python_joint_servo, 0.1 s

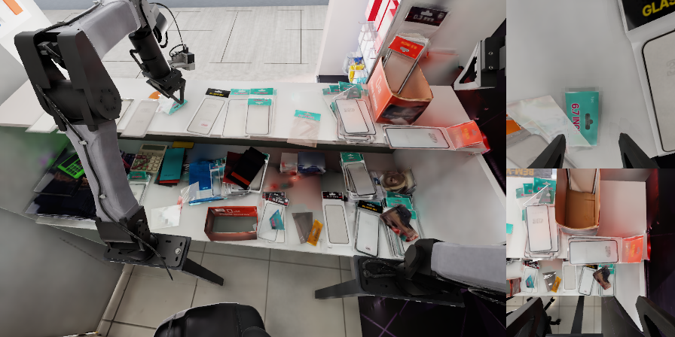R joints -13 75 99 -84 -5 -12, 273 -354 226, 49 -2 -87, 0 -100 2, 92. L joints 3 123 118 -81 3 33, 427 328 43, 5 -3 -100, -51 -86 0, 53. Camera -83 -8 474, 52 11 -84, 12 -99 -6
right.servo_j([-0.223, 1.317, 1.729, -1.465, -0.081, -0.210])
right.gripper.move(0.092)
left.servo_j([0.060, 2.145, 2.051, -1.413, 0.052, 0.584])
left.gripper.move(0.053)

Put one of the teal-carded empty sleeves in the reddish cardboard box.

left.servo_j([0.067, 2.126, 1.971, -1.359, 0.044, 0.588])
left.gripper.move(0.054)
